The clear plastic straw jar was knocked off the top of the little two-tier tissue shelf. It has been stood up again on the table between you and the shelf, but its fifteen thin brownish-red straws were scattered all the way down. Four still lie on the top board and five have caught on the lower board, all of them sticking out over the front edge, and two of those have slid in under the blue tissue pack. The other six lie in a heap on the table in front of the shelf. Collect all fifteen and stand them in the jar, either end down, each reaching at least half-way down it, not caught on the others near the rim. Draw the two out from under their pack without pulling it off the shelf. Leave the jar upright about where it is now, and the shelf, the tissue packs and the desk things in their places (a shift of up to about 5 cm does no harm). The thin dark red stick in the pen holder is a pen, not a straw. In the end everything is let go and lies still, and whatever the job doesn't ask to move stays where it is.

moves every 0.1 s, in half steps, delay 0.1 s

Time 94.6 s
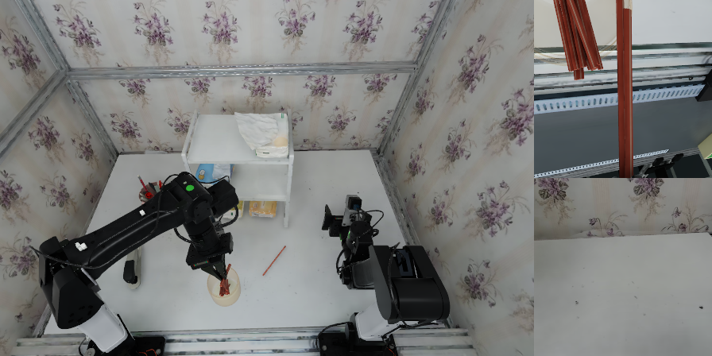C550 R562687381501520598600505498094 L475668312531585458594478526005

L493540492466476497500
L492566516472484497500
L496580536478490496500
L501582543482496496500
L502580541485500495500
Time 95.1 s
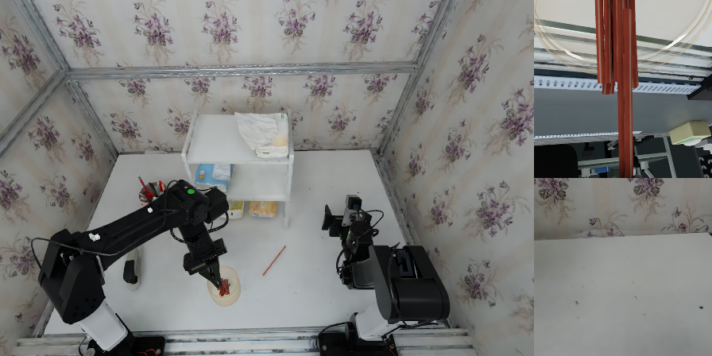C550 R562687381501520598600505498094 L471680314536576446589488544005

L505560531489502495500
L504546524491504496500
L505530513494504495500
L504518506495504496500
L504510502
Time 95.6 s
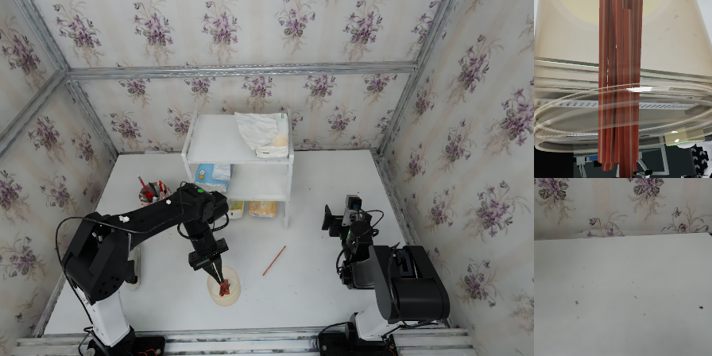C550 R562687381501520598600505498094 L471688319537573443589490545005

L504508500
L503508499
L503508499
L503508499
L502506501
